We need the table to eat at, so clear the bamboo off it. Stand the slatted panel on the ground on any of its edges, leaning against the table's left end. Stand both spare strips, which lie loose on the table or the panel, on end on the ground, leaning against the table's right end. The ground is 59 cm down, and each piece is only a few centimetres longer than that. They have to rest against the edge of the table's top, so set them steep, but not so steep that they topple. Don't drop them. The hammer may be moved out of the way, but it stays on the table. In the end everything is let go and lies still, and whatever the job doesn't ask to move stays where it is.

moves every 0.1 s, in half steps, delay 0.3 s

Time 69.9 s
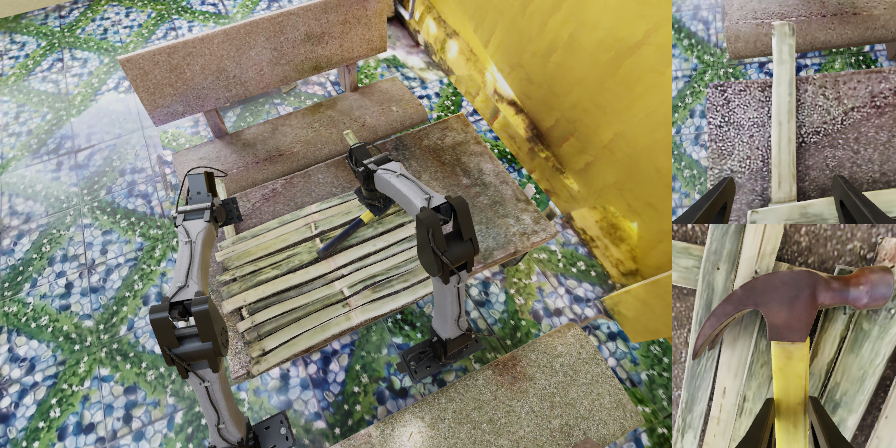C563 R533721377517597517566502425026 L422713367484586549595499532072

R502524500
R502518500
R506502501
R508484502
R515462506
R523440507
R523432516
R521434523
R520450521506500501490
R517464516
R515472516506498501490
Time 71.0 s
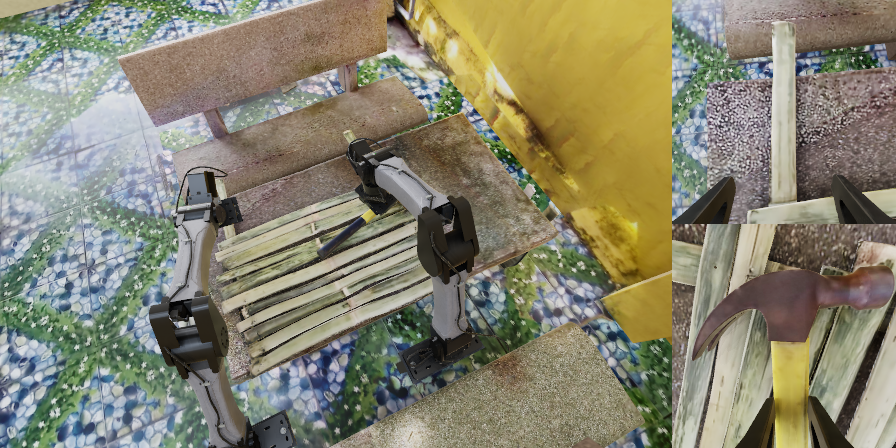C563 R534717376517598513566499425026 L422713367484586549595499532072

R510472519508498502490
R509472523510498502490
R509472523510500502490
R509472523510500502490
R509472523510500502490
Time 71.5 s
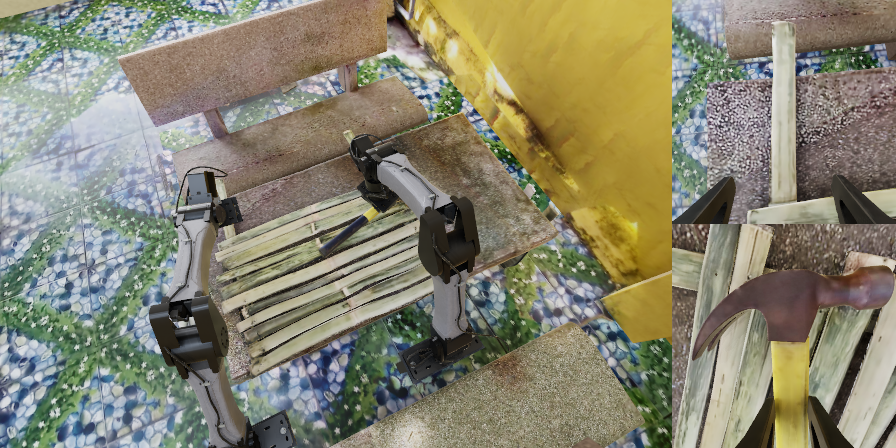C563 R535715376518598512566497425026 L422713367484586549595499532072

R524472528510494502490 L500510500
R537472533512490503490 L500520500
R563474539512480501490 L500540500
R578476543512472501490 L501564496
R579474541514468501490 L502576492
R579466541516464504490 L502578492
R576458545519460505490 L501570496
